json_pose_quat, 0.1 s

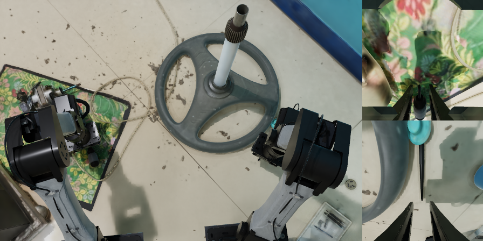R 233 -300 46, 2 0 -100, -58 -82 -1, 33. L 326 256 20, 0 0 -100, 27 -96 0, 32. Camera 107 -25 1145, 23 -2 -97, -9 -100 0
{"right": {"position": [0.233, -0.300, 0.046], "rotation": [0.003, -0.953, 0.304, -0.008], "gripper": 0.033}, "left": {"position": [0.326, 0.256, 0.020], "rotation": [0.002, -0.991, -0.134, -0.002], "gripper": 0.032}}

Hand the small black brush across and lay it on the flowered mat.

{"right": {"position": [0.232, -0.299, 0.024], "rotation": [0.004, -0.953, 0.303, -0.003], "gripper": 0.032}, "left": {"position": [0.325, 0.255, 0.041], "rotation": [0.002, -0.991, -0.134, -0.003], "gripper": 0.033}}
